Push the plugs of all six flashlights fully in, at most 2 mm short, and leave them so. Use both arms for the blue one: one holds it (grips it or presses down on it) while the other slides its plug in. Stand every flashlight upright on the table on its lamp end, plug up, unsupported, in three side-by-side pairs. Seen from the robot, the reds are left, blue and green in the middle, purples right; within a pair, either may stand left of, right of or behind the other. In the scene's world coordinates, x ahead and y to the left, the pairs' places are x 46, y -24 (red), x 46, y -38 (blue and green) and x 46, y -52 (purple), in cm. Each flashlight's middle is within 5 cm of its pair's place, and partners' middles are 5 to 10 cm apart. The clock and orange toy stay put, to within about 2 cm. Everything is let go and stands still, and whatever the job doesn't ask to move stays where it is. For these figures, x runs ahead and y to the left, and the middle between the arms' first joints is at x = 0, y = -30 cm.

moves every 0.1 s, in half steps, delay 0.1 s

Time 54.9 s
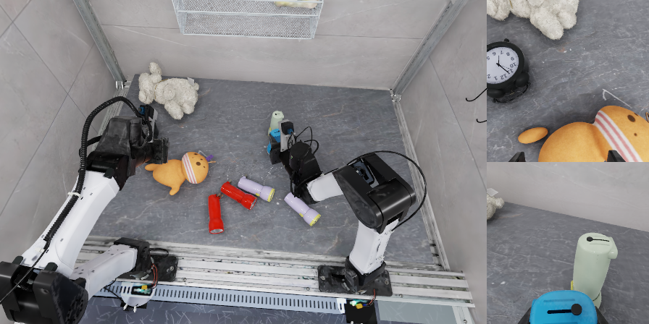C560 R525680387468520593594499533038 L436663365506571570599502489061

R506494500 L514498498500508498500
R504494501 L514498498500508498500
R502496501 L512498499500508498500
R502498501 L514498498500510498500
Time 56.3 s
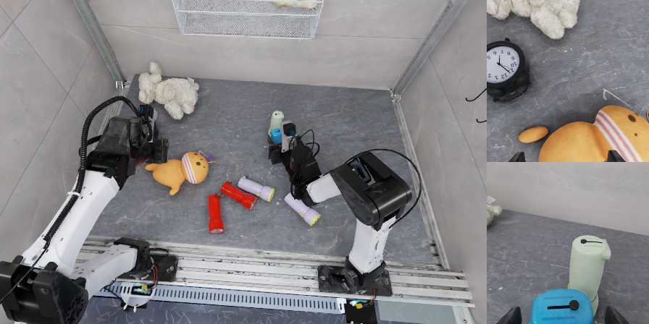C560 R526680387469515594595501531061 L436662365506571570599502489061

R510506473492498494500 L514500498500510498500
R518492448490498492500 L514500498500510498500
R521474430490496492500 L514500498500510498500
R518474435492496492500 L512500499500508500500
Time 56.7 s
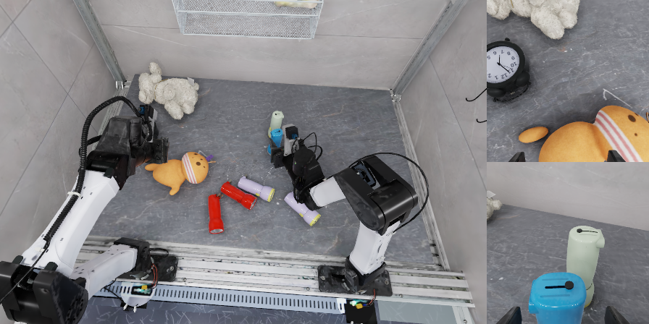C560 R529679383469518593595500531061 L436662365506571570599502489061

R514478432486494487500 L512500499500508500500
R508492428479492481500 L510500499500508500500
R509502430476492479500 L510500499500508500500
R505500433470490473508 L510500499500508500500
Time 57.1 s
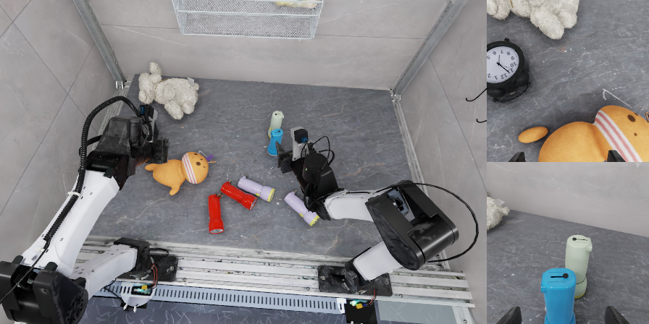C560 R532669373468518593595500533061 L436662365506571570599502489061

R501510434462488464508 L510500499500508500500
R496508435454482458505 L510500499500508500500
R489494443452480457500 L510500499500506500500
R487492443449478453500 L508498500
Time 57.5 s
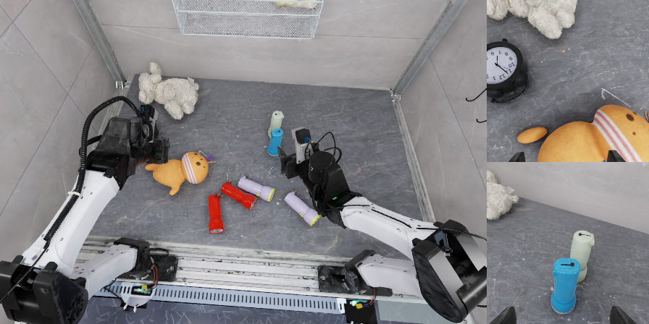C560 R532662365466529589593494537069 L437663365507571570599502487061

R487504435444474450500 L504498499
R491512426441472449500
R496508420442472451500
R497502418444470452500
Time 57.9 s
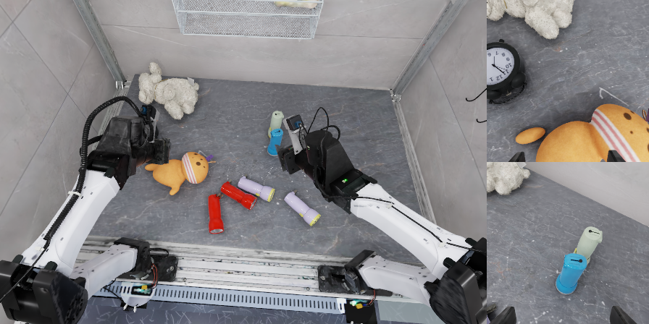C560 R529653362466550580588487546069 L437663365508571570599502486061

R497504418444470452500
R500522419444470452500
R500534421444470452500
R499564426443470455500
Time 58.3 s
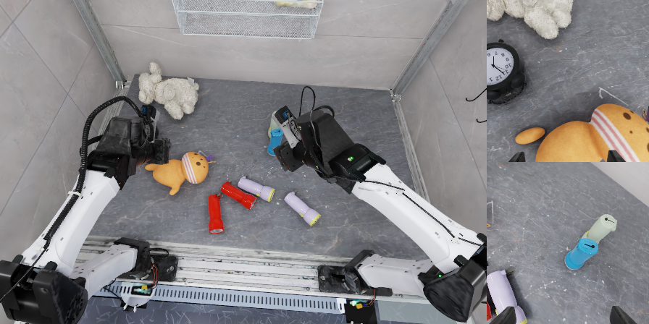C560 R526648356468569565579482558069 L437663365509571570599502486061

R497580433445470456500
R496596437446468460500
R493596440449468462500
R488588445452468465500
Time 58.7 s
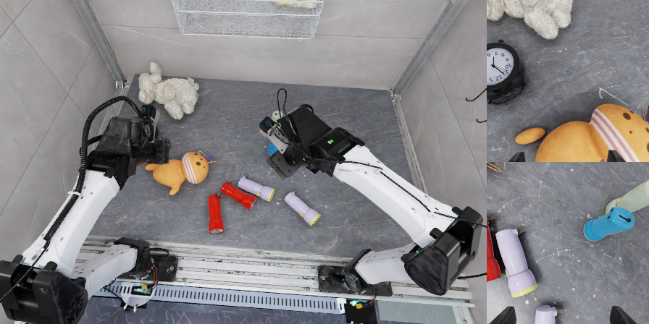C560 R523660352477587543569483571069 L437663365509571570599502486061

R485578448455468468500
R490550455465476478500
R495544456466478480500
R497536457468480481500
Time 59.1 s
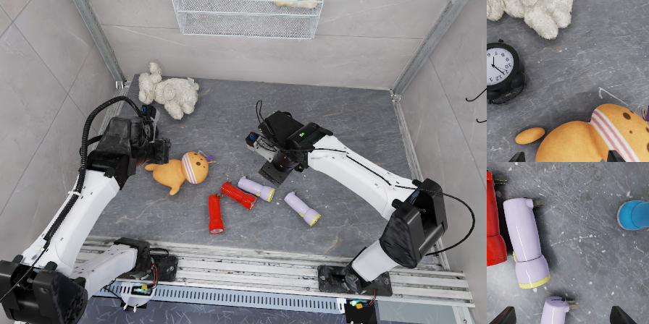C560 R520673349486596525559488580069 L437663365509571570599502486061

R493538458468480481500
R497534457471482483500
R501526456471482485500
R502518460474484486500
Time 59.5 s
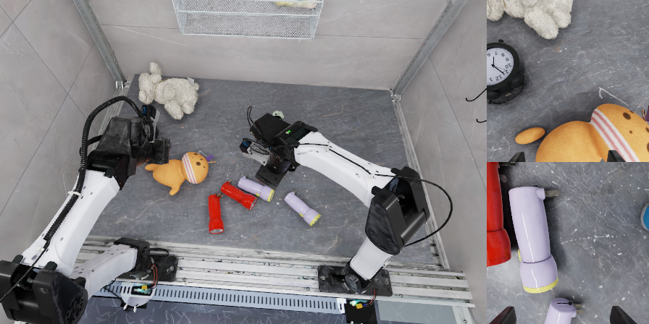C560 R518679348491598516553491584069 L437663365509571570599502486061

R503516462476486488500
R504516460476486488500
R504516458476488488500
R502514460476488488500
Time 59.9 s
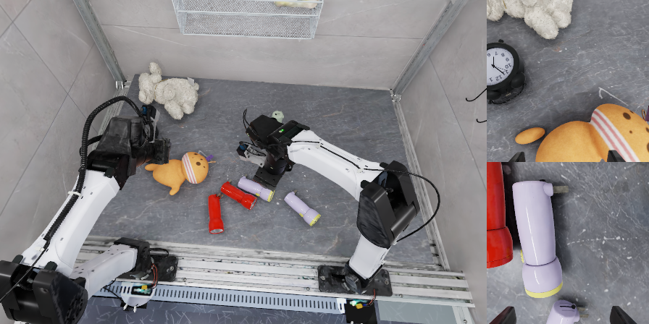C560 R517682348494599511550494586069 L437663365509571570599502486061

R503514462476488488500
R507508461479488489500
R509502463481490490500
R509496463483492492500
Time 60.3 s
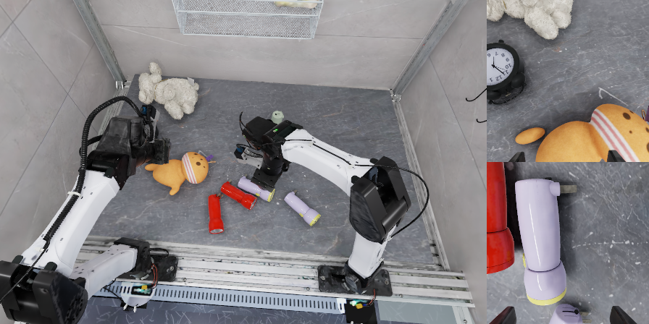C560 R516685348496600507548496588069 L437662365509571570599502486061

R509496463484492494500
R508496465484492494500
R509496465484492494500
R509496465484492494500
R509496465484494494500
R509496465484494494500
R509496465486494493500
R510496466486494493500
R509496465486494493500
R510496466486494493500
R510496466486494493500
R510496466486494493500
R510496466486494493500
R509496465486494493500
R510496468486494493500
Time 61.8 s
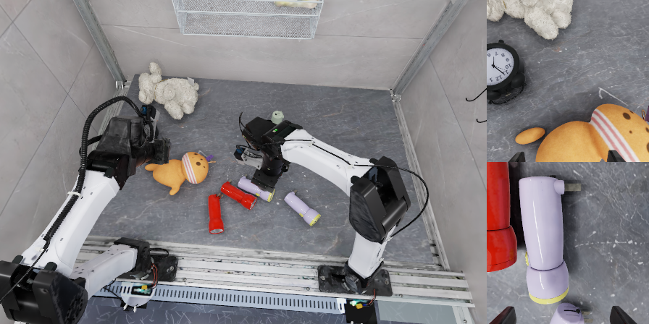C560 R516685347496600506547497588069 L437662365509571570599502486061

R510496475488496495500
R509494479490496494500
R508496482491498496500
R508496483491498496500
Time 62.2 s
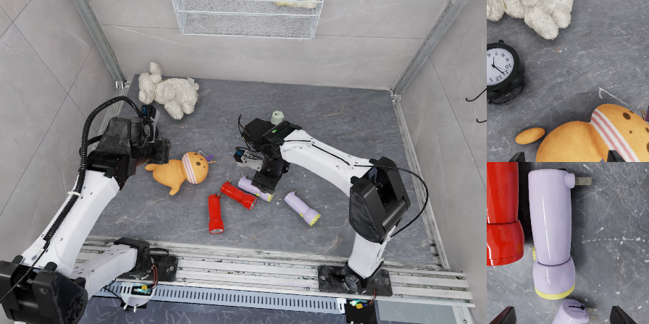C560 R516685345497600504546498589069 L437662365509571570599502486061

R508496483491498496500
R508496483493498496500
R510498483492498494500
R510498483492498494500
R510498483492498494500
R510498483492498494500
R508498483493498496500
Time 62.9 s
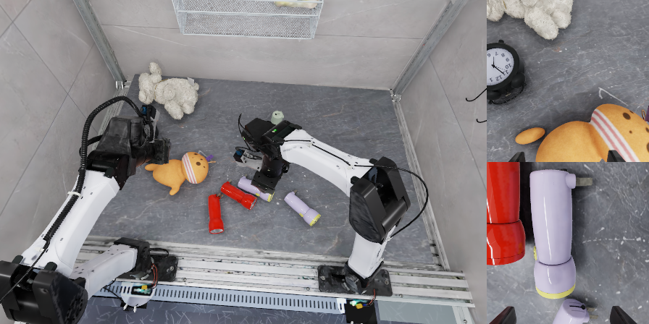C560 R516685345497600503546499589069 L437662365509571570599502486061

R507498486493498496500
R506500490495498497500
R504500493
R502502493
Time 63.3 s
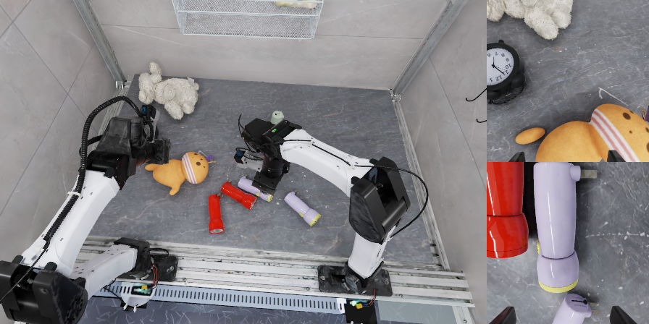C560 R517684344498600502546499589069 L437662365509571570599502486061

R502502493
R502502493
R499522490
R495544487
R495570489
R498588492
R498586499
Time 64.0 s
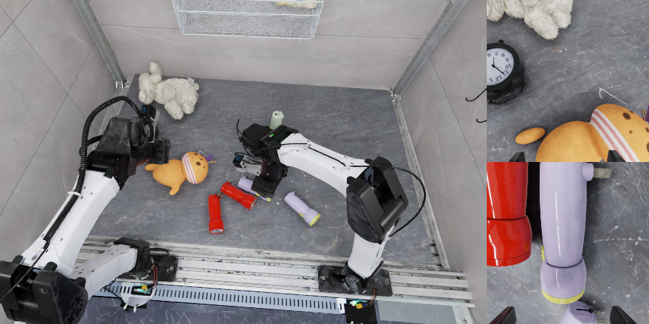C560 R517690342499600500544500590069 L437662365509571570599502486061

R497574503
R493552504
R495538503
R496522501500502502460
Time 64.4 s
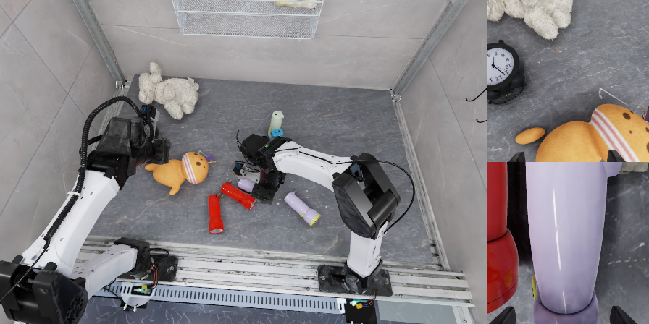C560 R516700342500600500544500590069 L437662365509571570599502486061

R500514498498502500460
R503512495498502500460
R503510495498502500460
R503510495498502499460
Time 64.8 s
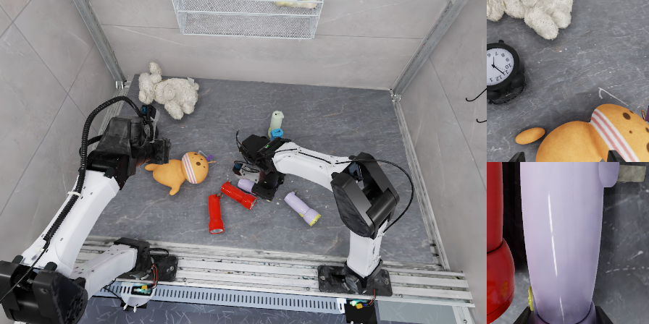C560 R516701343499600501544500590043 L437662365509571570599502486061

R503512495498502500460
R503480495
R503452495
R503420495
R501394498
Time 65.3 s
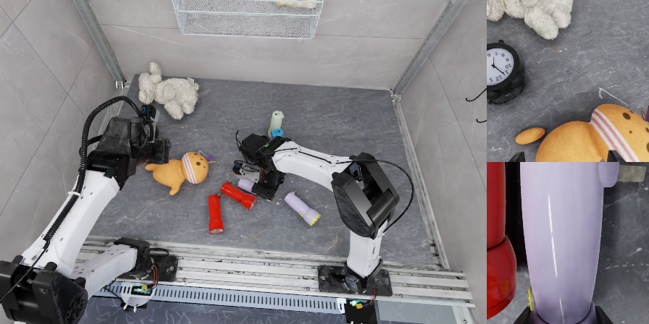C560 R516699343500600500544500590043 L437662365509571570599502486061

R503420495
R508454490
R512490484
R511506487
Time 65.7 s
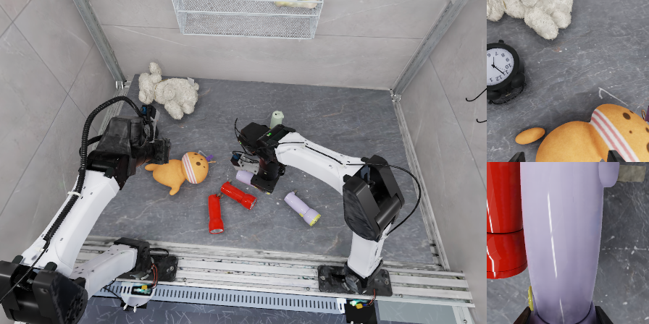C560 R515689344498600501544499590043 L437662365509571570599502486061

R508512490
R506512490
R503508495
R501504496
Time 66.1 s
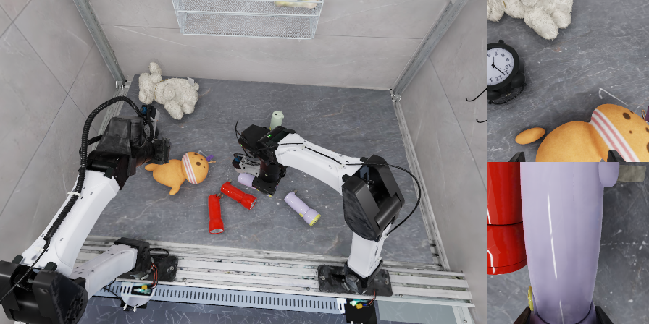C560 R516690343500600500544500590043 L437662365509571570599502486061

R501502496
R503502495
R503502495
R503502495
R503502495
R503502495
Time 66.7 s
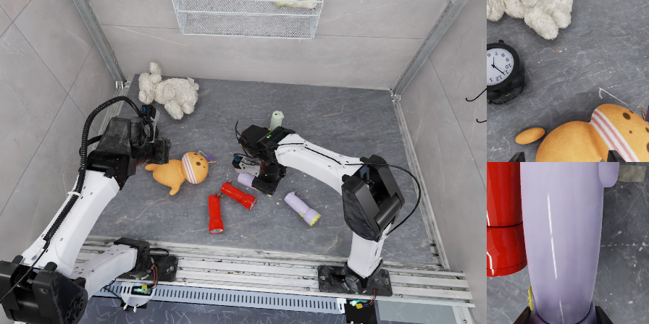C560 R516690343500600500544500590043 L437662365509571570599502486061

R501498496
R500494500
R498492500
R500492500
R500492500
R516486504 L508502498498496499500
R531478509500504502490 L515502494495492497500
R557472514500506502490 L526504489490484494500
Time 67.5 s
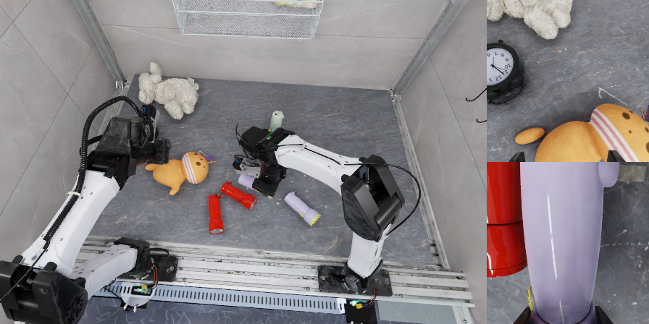C560 R517691342500600499544501590043 L438662364509571570599502485061

R580466521502508501490 L529508486486476493500
R586468519502506500490 L526514487484472494500
R589476516500504500490 L523522484480466493500
R588484514500502498490 L522522482478462493500
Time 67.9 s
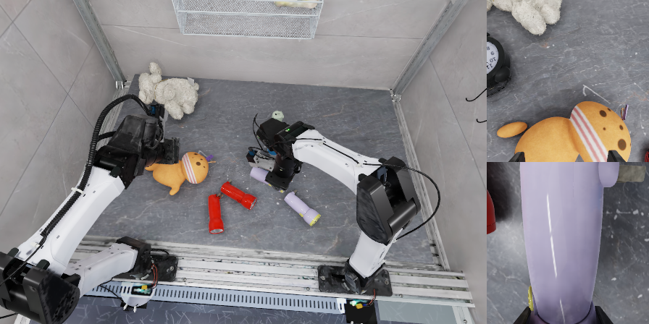C560 R527688346498600500549500587043 L445662362509574567599497490061

R592490513498502499490 L524520479478460493500
R593490515500504498490 L524520479478460493500
R593488515500502500490 L521522476476458496500
R590488514500502500490 L521524476476458496500
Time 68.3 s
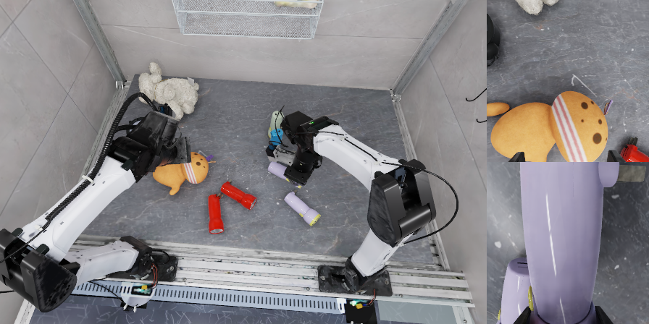C560 R541687350499600500553501585043 L452663360504580560600492503061

R590488514500502500490 L523524476476458496500
R590490514 L520524474476458496500
R588490512500500500490 L520524474477458498500
R589492510500500500490 L522524472477460498500
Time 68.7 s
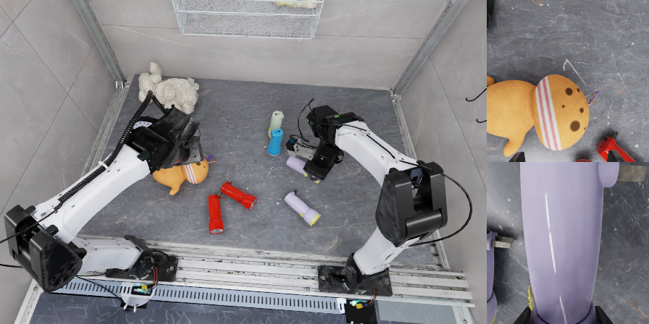C560 R556686354499600501557500582043 L459664357500586552597488519061

R587494511498500500490 L523524469475460500500
R583494510498500500490 L521524470475460500500
R577514509498500500490 L527526468475460500500
R569534513 L532530465473458499500
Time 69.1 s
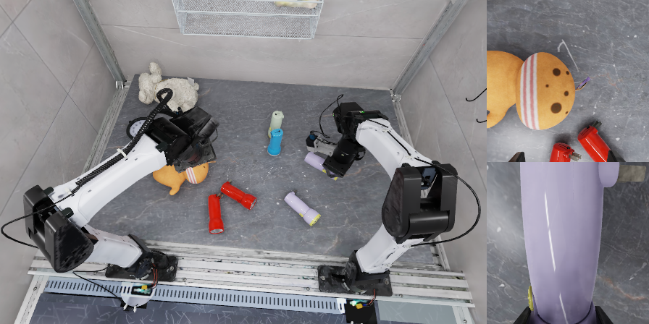C560 R570686356499600501561500579043 L466665355497590543593487535061

R554542511499498502490 L528532464475464500500
R544564509 L531534461473462499500
R537576509 L535536458471462499500
R530574511 L535532460473466501500
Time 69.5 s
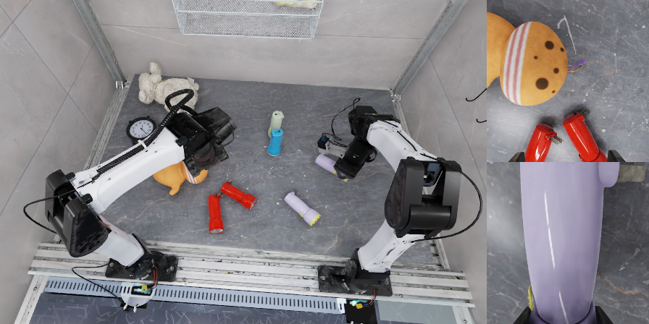C560 R579693357499600499562501579043 L473667351495594533585487551061

R521560509 L545536457471462499500
R511542510 L549540450467458498500
R504522509504498501520 L559542448464454497500
R505512505500500500520 L560546445462452497500
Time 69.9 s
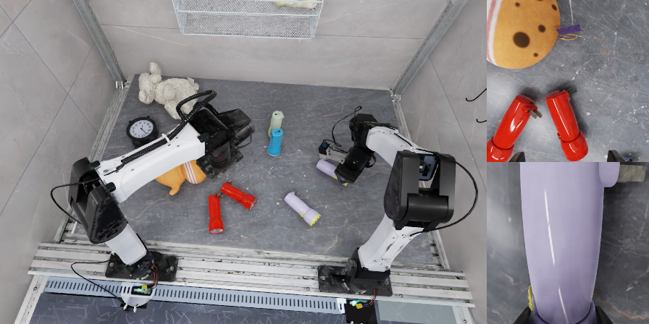C560 R582701358499600500561501579043 L484670348497597523575488565061

R504508499498500500518 L552556445463454499500
R505504495 L542566448465458501500
R505486495493500498500 L524584457470466504500
R505468495490500494500 L514598465479474505500
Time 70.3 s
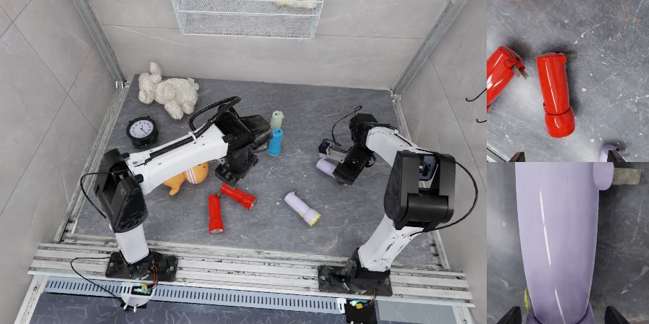C560 R582701359499600501561500580061 L495676343500600508561494579061

R506468499492500494500 L499582473484482508500
R494456510489502488500 L495560479488490509500
R479448516483502484500 L494536483492494508500
R477454514484502486500 L487528483492496510500
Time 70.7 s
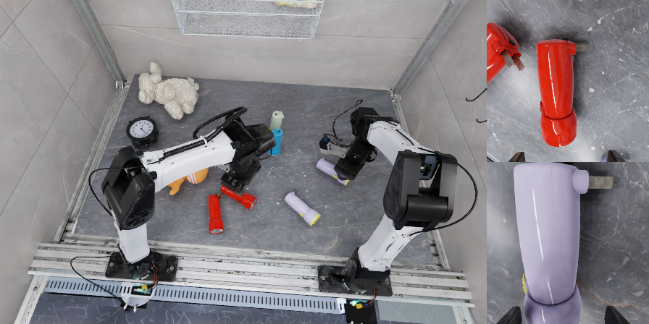C560 R581695362502600500560499580061 L498684341501600504555496583061

R470468520482504488517 L482528480491496513500
R469484514479506489517 L480530478489498513500
R461490525481506488510 L478528479489498513500
R468494519485504489500 L478530479489498513500
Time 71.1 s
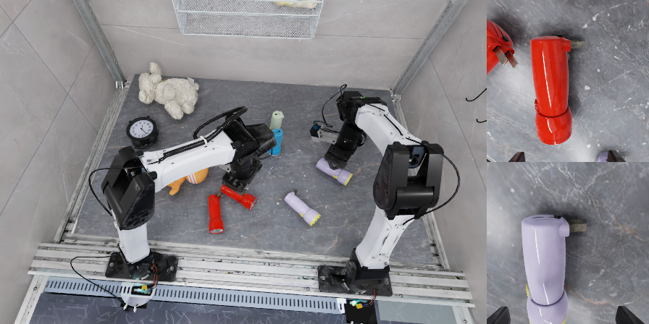C560 R574689369506600498559498581078 L498684341503600504555495584061

R476492510485506489500 L478528479489498515500
R486494508485506489500 L478528479489498515500
R488494509487506491500 L476530479489498515500
R489498505488504493500 L476528479489498515500
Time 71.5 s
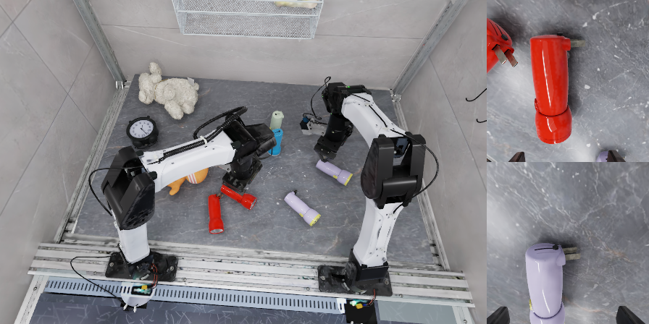C560 R568688375509600495560499580078 L499684341503600504555495584061

R492498500488504493500 L476528479489498515500
R496500499490504492500 L476528479489498515500
R496500499490504492500 L476528479489498515500
R496500499490502492500 L476530479489498515500
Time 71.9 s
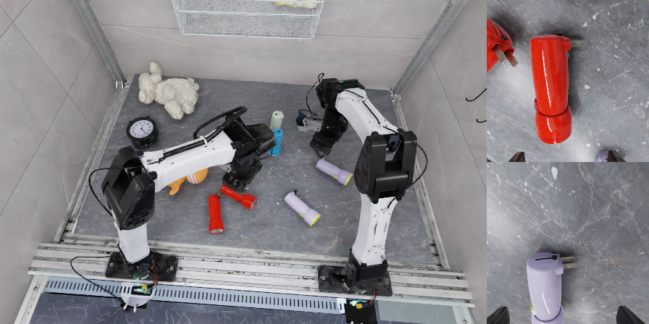C560 R566687377510599493560500580078 L499684341503600504555495584061

R494500501490502494500 L478528479491498515500
R498502499492502494500 L481522482493498512500
R502504493492502494500 L486512487494498510500
R506504490492502494500 L487510489496500507500
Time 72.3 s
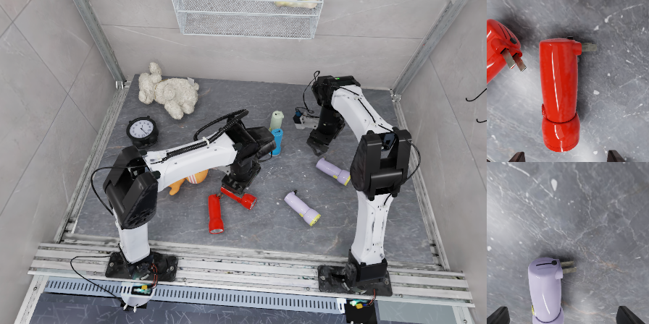C560 R564686379510599492560500580078 L497686340500600502554498584061

R506504492492502494500 L487510489496500507500
R507506494493502496500 L487510491496500507500
R507506494493500496500 L487510491496500507500
R507506494493500496500 L487510491496500507500
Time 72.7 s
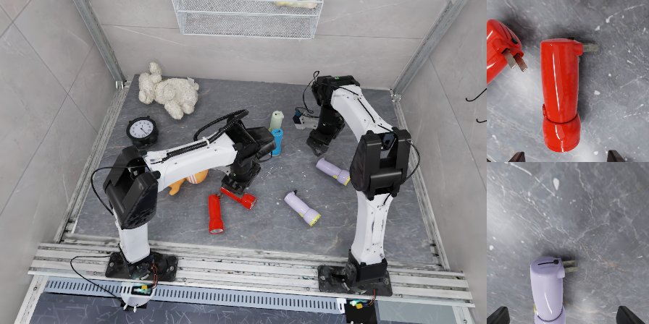C560 R564686378510599492561500579078 L497686340500600502554499584061

R507506494495500495500 L487510491496500507500
R507506494495500495500 L487510491496500507500
R507506494495500495500 L489510490496500507500
R507506494495500495500 L492508492497500505500
R507506494495500495500 L495506495
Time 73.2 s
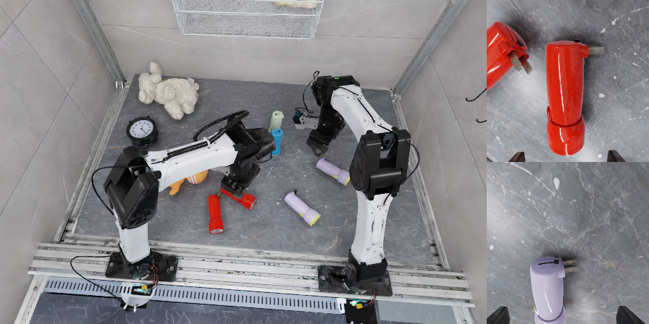C560 R564686378510599491561500579078 L496687339498600500554501584061

R507506494495500495500 L497502497
R507506494495500495500
R505504495
hold
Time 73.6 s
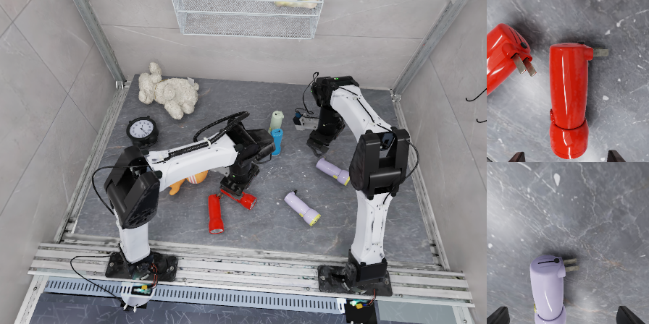C560 R564687378512599490561501579078 L496688339497600500554502584061

hold
hold
hold
L495520505
L493540512500502502500
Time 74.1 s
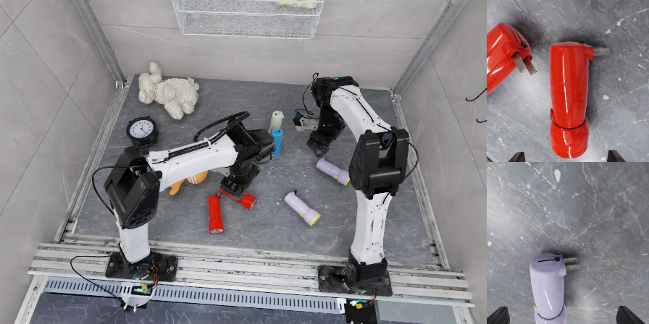C560 R565687378512599489561501580078 L496688339497600500554502584061

L495562514
L501572518
L505570519505502495500
L508562523507502494500
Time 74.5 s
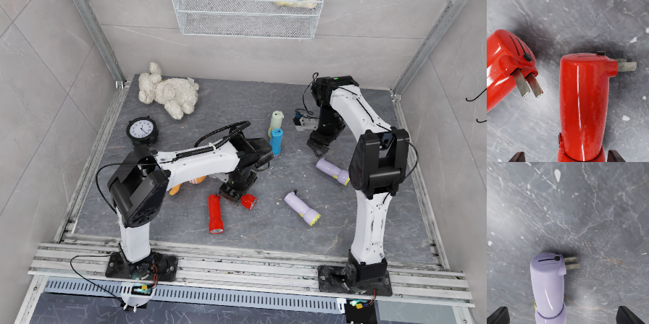C560 R564687377513599489561501579078 L493697337493600497554506584061

L513542526506502492500
L512530524506502492500
L510514522505502495460
L507504519505502495460
